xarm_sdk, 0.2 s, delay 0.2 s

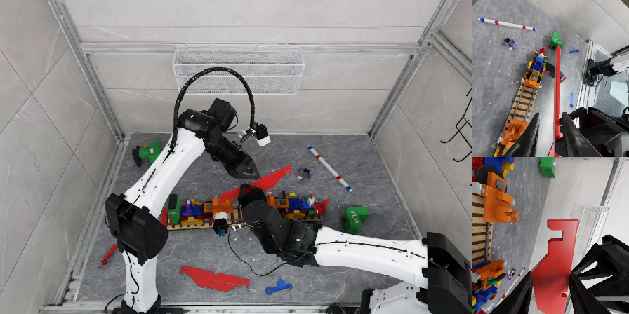R 277 29 247, 89 30 -34, 26 27 93, 48. L 322 11 288, -6 -68 -73, -88 -31 36, 31. Camera -120 65 888, 64 -1 -77, 0 -100 1
right.set_servo_cartesian([276.7, 29.0, 247.4, 110.2, 9.3, 111.7])
right.set_gripper_position(430)
left.set_servo_cartesian([321.7, 10.7, 288.4, 153.7, -35.9, -54.6])
left.set_gripper_position(277)

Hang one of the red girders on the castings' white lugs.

right.set_servo_cartesian([276.5, 28.4, 246.3, 110.4, 9.4, 111.7])
right.set_gripper_position(326)
left.set_servo_cartesian([318.8, -5.8, 284.4, 155.6, -38.2, -55.9])
left.set_gripper_position(269)
